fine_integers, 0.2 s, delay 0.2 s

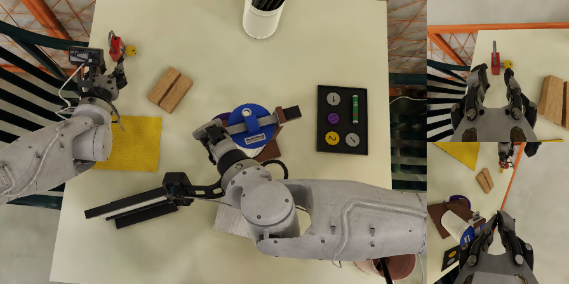R 407 9 212, 67 47 -57, 47 32 82, 0. L 607 259 56, 94 -1 -35, -1 -100 0, 34. Camera 215 -20 915, 23 2 -97, 7 -100 0
40690,940,21234,11364,21776,11485,0,60667,25851,5602,25756,-148,17790,3422

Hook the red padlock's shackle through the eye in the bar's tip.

40689,940,21234,11370,21765,11480,0,62669,25910,4022,25795,-131,17770,3306
